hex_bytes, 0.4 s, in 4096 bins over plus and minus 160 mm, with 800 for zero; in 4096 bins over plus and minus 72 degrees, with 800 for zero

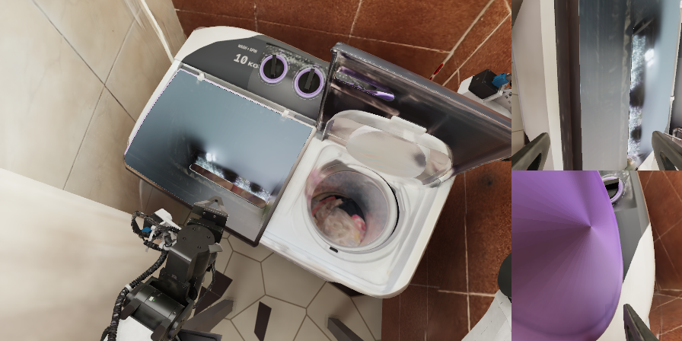R 329 541 248, -61 73 30, 49 5 87, 47. L -143 645 105, 8 69 72, 34 -70 63, 93. Camera 1102, -7 95 31, 100 7 0

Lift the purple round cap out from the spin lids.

7F98008077F88057F4B7D800800800800800800027
